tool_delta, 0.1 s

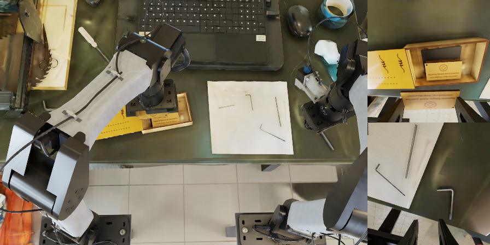R 330 762 253, -2 100 -2, 92 2 39, 27. L -53 752 278, 0 100 -2, 99 1 11, 67. Camera 823, 3 95 31, 100 -3 0

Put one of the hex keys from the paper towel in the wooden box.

R490524498498501491499 L505514511501501495459
